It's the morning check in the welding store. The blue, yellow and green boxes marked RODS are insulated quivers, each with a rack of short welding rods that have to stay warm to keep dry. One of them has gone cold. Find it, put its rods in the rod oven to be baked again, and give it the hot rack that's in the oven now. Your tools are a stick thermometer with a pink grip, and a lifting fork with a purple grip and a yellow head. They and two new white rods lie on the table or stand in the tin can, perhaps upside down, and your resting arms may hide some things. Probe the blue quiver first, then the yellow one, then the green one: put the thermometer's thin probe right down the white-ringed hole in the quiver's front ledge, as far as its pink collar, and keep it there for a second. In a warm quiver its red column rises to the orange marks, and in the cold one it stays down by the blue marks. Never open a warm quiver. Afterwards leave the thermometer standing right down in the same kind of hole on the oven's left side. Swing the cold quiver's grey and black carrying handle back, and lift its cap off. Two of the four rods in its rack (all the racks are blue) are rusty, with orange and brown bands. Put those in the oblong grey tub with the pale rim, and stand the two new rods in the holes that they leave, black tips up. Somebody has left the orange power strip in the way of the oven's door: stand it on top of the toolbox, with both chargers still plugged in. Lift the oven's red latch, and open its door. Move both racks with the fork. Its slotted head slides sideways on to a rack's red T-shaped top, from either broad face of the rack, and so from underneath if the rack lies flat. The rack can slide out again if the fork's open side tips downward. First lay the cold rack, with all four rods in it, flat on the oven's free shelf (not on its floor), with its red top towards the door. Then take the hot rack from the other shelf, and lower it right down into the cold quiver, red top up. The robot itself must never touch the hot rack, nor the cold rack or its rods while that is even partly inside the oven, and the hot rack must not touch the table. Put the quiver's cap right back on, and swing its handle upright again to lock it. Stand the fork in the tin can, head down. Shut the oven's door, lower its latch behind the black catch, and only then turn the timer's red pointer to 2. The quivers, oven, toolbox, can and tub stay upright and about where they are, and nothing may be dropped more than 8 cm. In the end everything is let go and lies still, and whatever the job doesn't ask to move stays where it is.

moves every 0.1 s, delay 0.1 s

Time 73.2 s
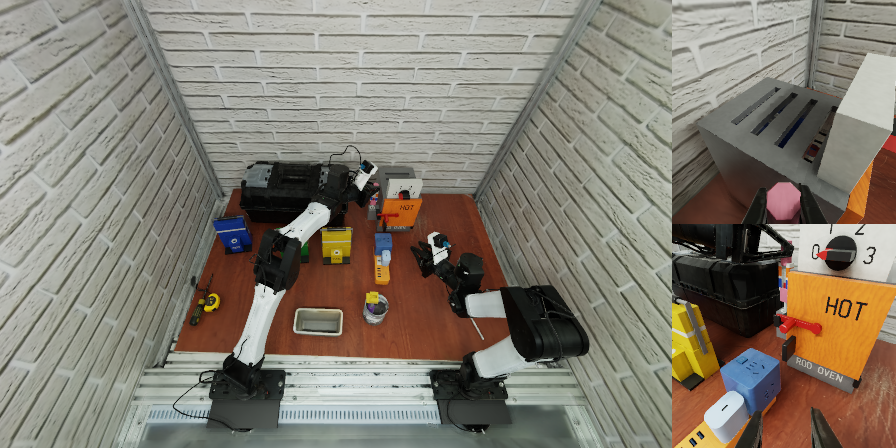C552 R568686375447515584584498554029 L538667425583525551552500415018

L501514501
L501510501
L501511501
L501513501
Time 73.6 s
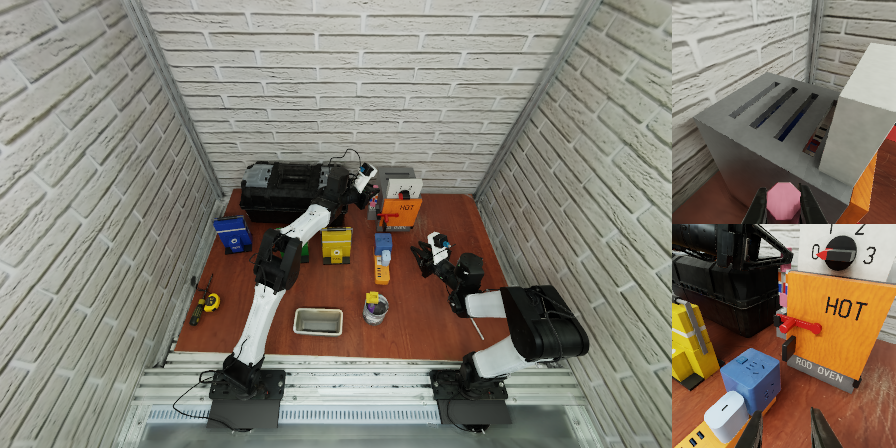C552 R568686375447515584584498554029 L538669425583524551552500415018

L501516501
L501514501
L501512502
L501511502
